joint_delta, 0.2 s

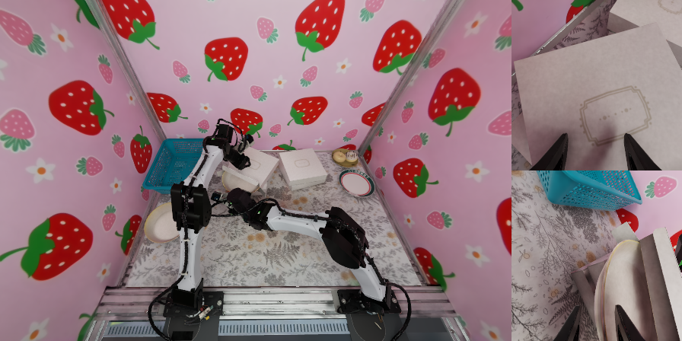R joints 60 129 97 -1 27 -34, 374 184 121, 77 42 -49, 63 -39 67, 33. L joints -11 132 127 -55 23 32, 538 136 155, 39 -48 -79, -76 -65 2, 54. Camera -51 89 798, 64 -1 -77, -1 -100 0

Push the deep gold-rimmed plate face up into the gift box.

R496496498491505484487 L501496506506509502501
